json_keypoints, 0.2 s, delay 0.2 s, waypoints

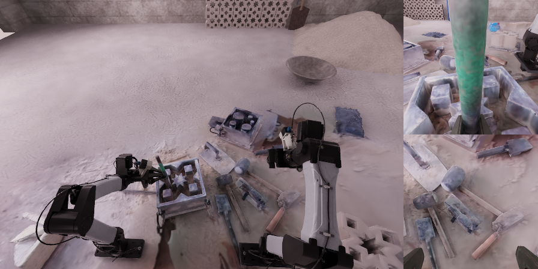R 276 -348 343, 46 3 -89, 3 -100 -2, 92. L 276 146 194, 10 -99 -8, -99 -10 3, 15. Camera -101 -61 922, 66 4 -75, 4 -100 -2
{"right": {"points": [221.2, -351.2, 449.8, 274.2, -291.8, 343.9, 277.6, -403.9, 342.1]}, "left": {"points": [263.7, 265.2, 203.9, 258.4, 144.4, 194.5, 293.4, 148.1, 193.5]}}

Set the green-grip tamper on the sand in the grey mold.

{"right": {"points": [221.2, -351.2, 450.0, 274.4, -291.8, 344.2, 277.7, -403.9, 342.4]}, "left": {"points": [257.8, 262.5, 187.0, 260.9, 142.8, 174.1, 280.7, 145.2, 172.5]}}
